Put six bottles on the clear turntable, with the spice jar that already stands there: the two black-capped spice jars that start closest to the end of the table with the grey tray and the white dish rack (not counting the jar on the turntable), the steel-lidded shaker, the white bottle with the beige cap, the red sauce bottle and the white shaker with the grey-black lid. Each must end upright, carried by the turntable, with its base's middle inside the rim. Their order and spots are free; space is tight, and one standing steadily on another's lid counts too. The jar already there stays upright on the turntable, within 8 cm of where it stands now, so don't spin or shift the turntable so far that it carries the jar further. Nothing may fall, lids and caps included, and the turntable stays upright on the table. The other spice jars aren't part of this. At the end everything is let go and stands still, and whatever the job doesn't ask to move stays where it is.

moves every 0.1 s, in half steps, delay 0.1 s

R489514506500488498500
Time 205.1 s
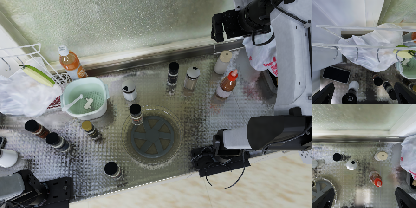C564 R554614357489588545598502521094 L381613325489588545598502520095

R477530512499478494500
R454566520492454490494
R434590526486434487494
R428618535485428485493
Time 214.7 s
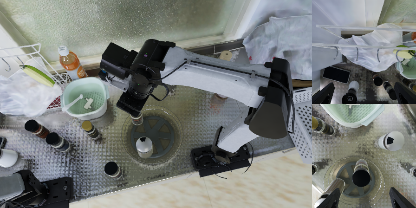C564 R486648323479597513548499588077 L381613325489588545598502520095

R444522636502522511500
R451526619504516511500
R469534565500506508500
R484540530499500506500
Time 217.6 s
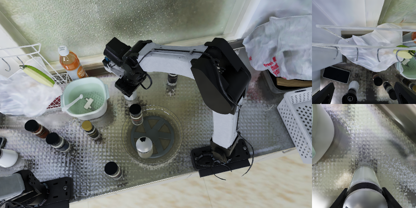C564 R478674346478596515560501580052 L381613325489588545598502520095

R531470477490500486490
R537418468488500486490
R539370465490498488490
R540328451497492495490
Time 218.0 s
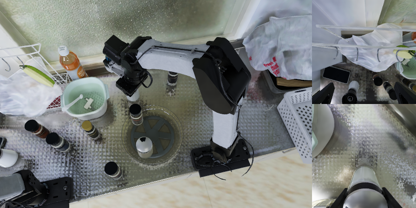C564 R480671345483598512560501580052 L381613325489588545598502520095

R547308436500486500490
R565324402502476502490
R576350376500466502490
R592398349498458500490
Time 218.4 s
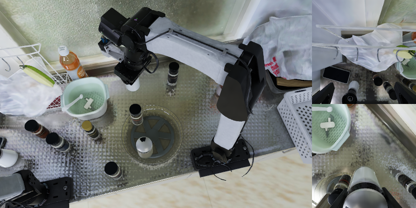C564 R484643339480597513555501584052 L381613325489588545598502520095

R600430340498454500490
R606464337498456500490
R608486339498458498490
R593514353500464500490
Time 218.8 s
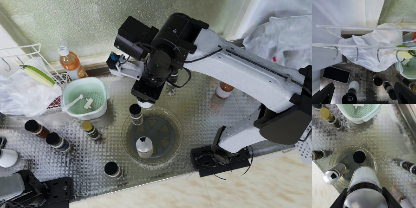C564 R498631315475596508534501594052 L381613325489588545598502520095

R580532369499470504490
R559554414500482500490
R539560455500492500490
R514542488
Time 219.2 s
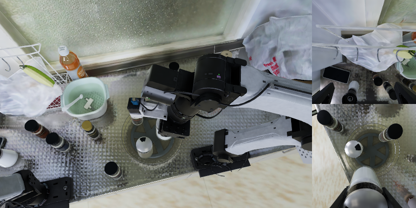C564 R512637295475597501514502599052 L381613325489588545598502520095

R500518500503504505490
R493496503503504507490
R496494501503504507490
R500494502503502505490
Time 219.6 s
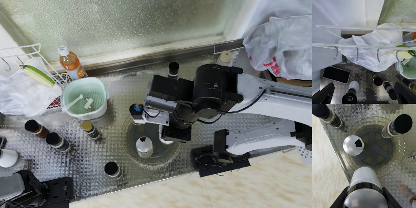C564 R513641294476597501514502599052 L381613325489588545598502520095

R500494500503502505490
R500494500
R502496500
hold
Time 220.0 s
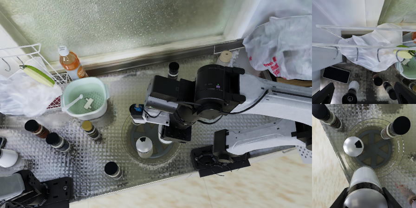C564 R512641294474597502515502599052 L381613325489588545598502520095

hold
hold
hold
R484518501501500504490
R467532502502500511490
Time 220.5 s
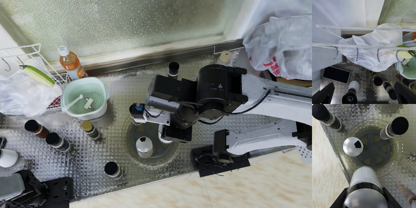C564 R513640294474596503515501599052 L381613325489589545598502520095

R467566502502500511490
R469586502502500513490
R482592501500500508490
R484586501500500508490
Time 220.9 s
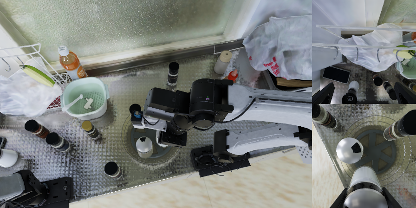C564 R511653294474596503515501599052 L381613325489589545598502520095

R485566501501500506490
R488552500501500506490
R492534500501500504490
R496526499500500502490
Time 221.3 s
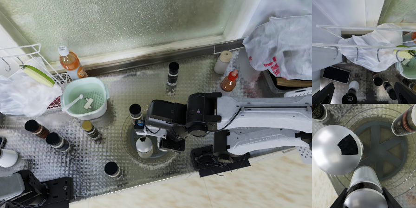C564 R512666294475597503516501599052 L381613325489589545598502520095

R498514500
R498506500
R496502499500500502527
R498500500500500502527
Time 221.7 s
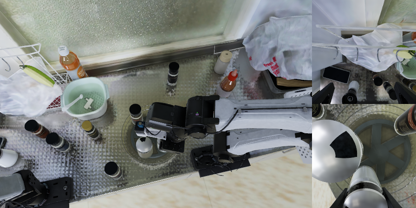C564 R512668294474597503516501599052 L381613325489589545598502520095

R500502500500500500524
hold
R504504499
R504504499
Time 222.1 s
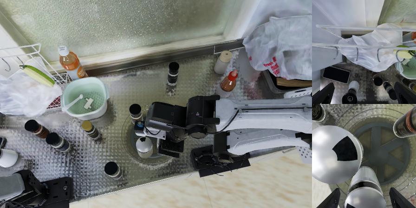C564 R511668294473596503516501599077 L381613325489589545598502520095

R504504499
R519484496498498489500
R534464494497496483500
R528416503496496487500
R516374513497496493500
R508376565500514500500
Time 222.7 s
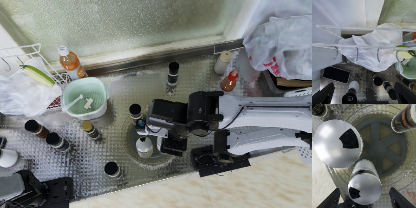C564 R513660295476597503516501599077 L381613325489589545598502520095

R512398610500530502500
R524444653500554500500
R523466669500564500500
R522484673500572502500
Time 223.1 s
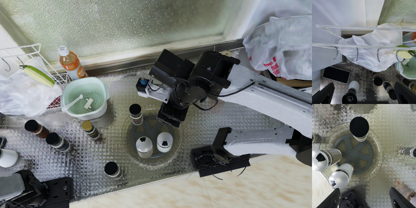C564 R513645314475596511542500591077 L381613325489589545598502520095

R517490678501576504500
R516496684505576507495
R515498688507574507495
R513506676509560508500
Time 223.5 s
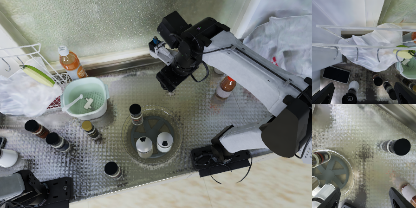C564 R517647341483597517575501566075 L381613325489589545598502520095

R510512661509548508500
R508528599507528503500
R505542550504514503500
R503528517
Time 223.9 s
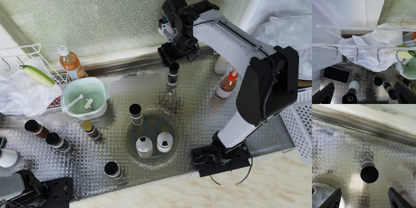C564 R518651362487597522589501546073 L381613325489589545598502520095

R502518509
R498500512
R498498512
R500500508
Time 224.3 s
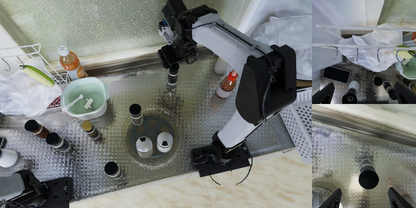C564 R518655363487597523589501545073 L381613325489589545598502520095

R501500506
R501500506
hold
hold
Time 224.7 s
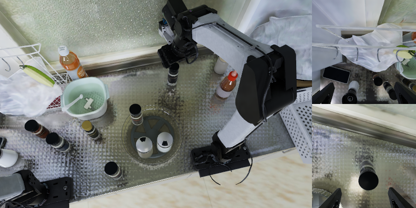C564 R518655363487596523589501545073 L381613325489589545598502520095

hold
hold
hold
hold
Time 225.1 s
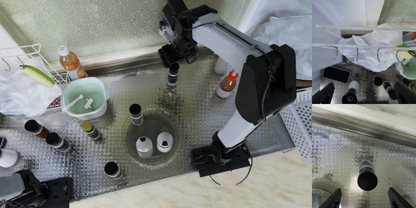C564 R519655363487596523590501545073 L381613325489589545598502520095

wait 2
R500514512504500501495
R501532525508498501495
R503556519506500501500
R503576507
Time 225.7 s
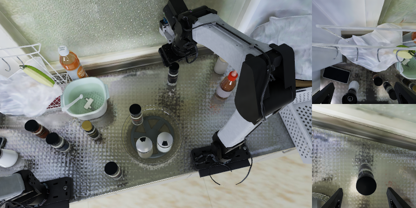C564 R518656365486596525590501544069 L381613325489589545598502520095

R503570494498498498500
R501554494498496498500
R498524500500496500460
R498508502502496500460
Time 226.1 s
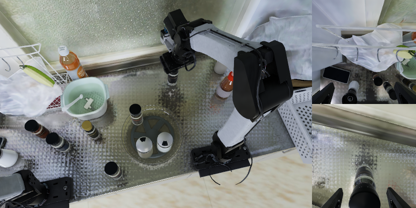C564 R519667365487596524590501543060 L381613325489589545598502520095

R498502500502496500460
R500502498500496500463
R500502498500496498463
R500502498500496498463
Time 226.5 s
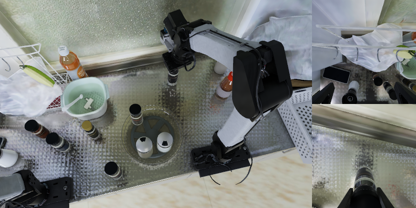C564 R519667366487596524590501543037 L381613325489589545598502520095

R510488478493498495490
R518472459483500491490
R506424434483502491490
R493378421487504491490
R466354400497504495490
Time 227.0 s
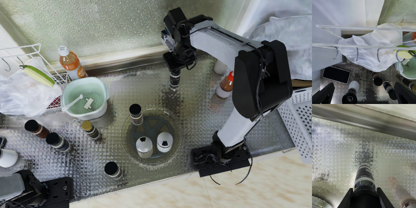C564 R520662362490598518591501542037 L381613325489589545598502520095

R450350378503502496490
R444376357501502496490
R445398351499504494490
R445418349499506494490
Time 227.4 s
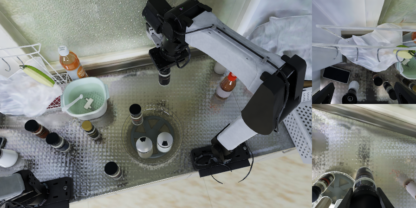C564 R509642349488597521588501547037 L381613325489589545598502520095

R444424353501506494490
R436434354504506499490
R427442358506504501490
R425482372504504501490
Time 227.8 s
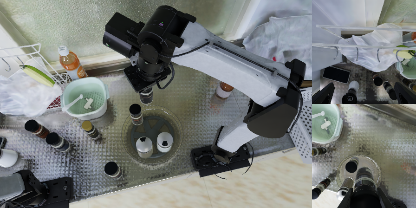C564 R492628321484597521584502554037 L381613325489589545598502520095

R426512388504502503490
R466544432505504497490
R494556468505502495490
R509542496505504495490
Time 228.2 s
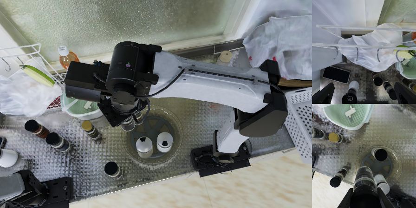C564 R481631301484597519581502559037 L381613325489589545598502520095

R509516506506504499490
R502490509507504507490
R505488507507502505490
R509490506507502503490
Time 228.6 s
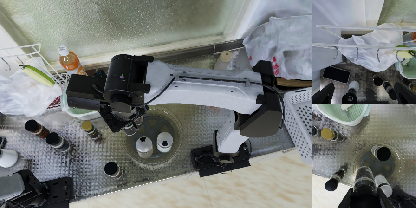C564 R481636301486597519581500558037 L381613325489589545598502520095

R511490504506502503490
R509492504
R506496503
hold
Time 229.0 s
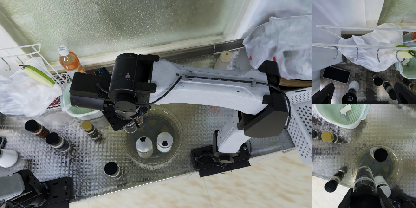C564 R482634302485597521582500557037 L381613325489589545598502520095

hold
hold
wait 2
R482518501501500504490
R463534501502500511490
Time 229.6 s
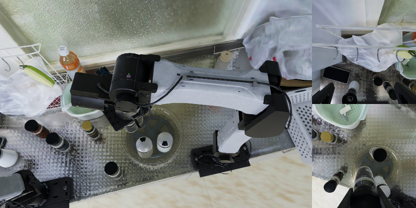C564 R482634302485596522582500557037 L381613325489589545598502520095

R463568501502500511490
R465588502502500513490
R478596498500498508490
R482586499500498510490
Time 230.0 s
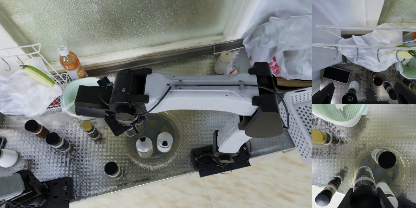C564 R481648303486597522582499557037 L381613325489589545598502520095

R482562499500498510490
R484546497500498508490
R488530498501498506490
R494524497499498504490
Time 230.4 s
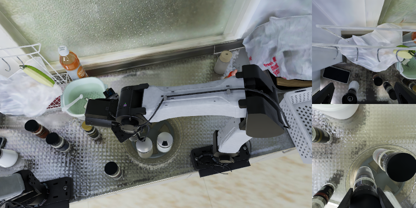C564 R481660302487597522582498557037 L381613325489589545598502520095

R496514497
R496504497
R496502497500498502526
R496502497500498500526
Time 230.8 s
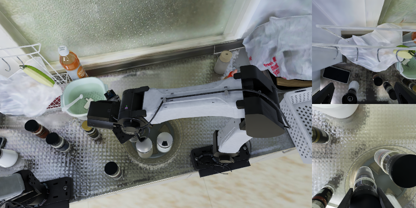C564 R481662303486596522582499557037 L381613325489589545598502520095

R496502497500498500523
R499502496
R501502496
R501502496
hold
R515480497498498491500
R527456495499498485500
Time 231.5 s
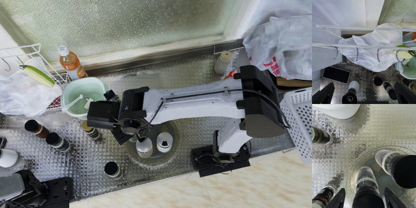C564 R481662302485596522582500557061 L381613325489589545598502520095

R510418478498480489500
R489390459499464496500
R465408426498428502505
R454438400498398502505
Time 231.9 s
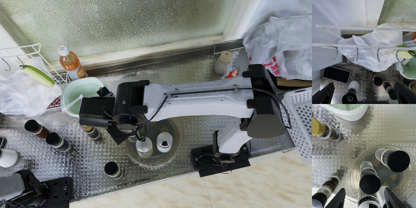C564 R479650299483596522576499565062 L381613325489589545598502520095

R457482386498384498506
R455498385498380498500
R446514390498392502500
R437526390497404506500
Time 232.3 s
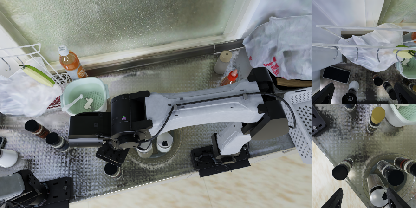C564 R475646284475596510532498595068 L381613325489589545598502520095

R456546422496438501500
R476560455494468499500
R491550484494488497500
R494534491496496497500
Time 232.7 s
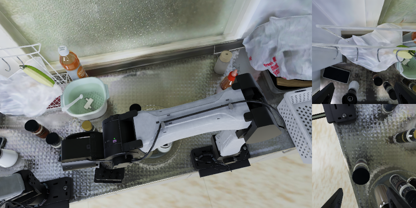C564 R471651274473596502502499600069 L381613325489589545598502520095

R487512491
R487508491
R491510494
R493510493
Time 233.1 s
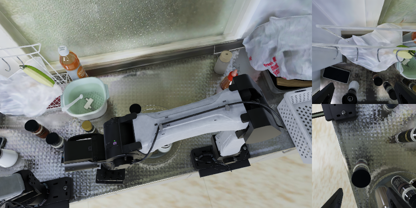C564 R471654274473596502501499600069 L381613325489589545598502520094

R495510493
R497506495
hold
hold
